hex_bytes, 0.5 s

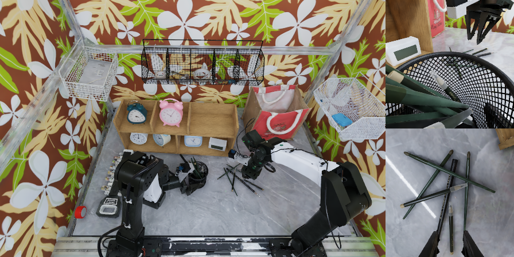R 246 806 411, -13 99 9, 55 0 84, 30. L 30 825 406, 92 19 34, 35 -1 -94, 83. Camera 872, 1 77 64, 100 -1 0

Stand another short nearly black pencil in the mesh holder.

7BF85A8777DB6E3817AC98008008008008008002C6
